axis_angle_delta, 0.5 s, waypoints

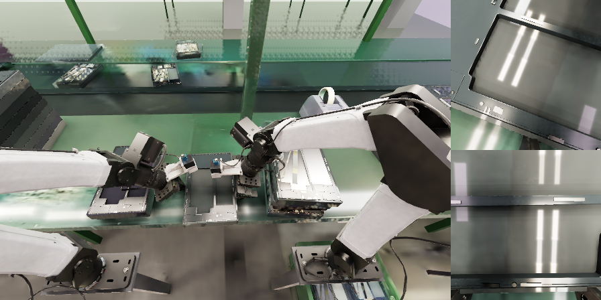R 230 -67 21, -1 34 -94, 100 2 0, 94. L 222 108 21, 19 -53 -82, -94 -35 1, 0. Camera -71 -17 557, 64 -3 -77, -3 -100 1

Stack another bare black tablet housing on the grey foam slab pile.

right position: 0.2 1.9 4.7; rotation: 1.00 0.05 0.07 7.3; gripper: 9.5
left position: 0.1 0.0 4.3; rotation: -0.91 -0.14 -0.38 3.0
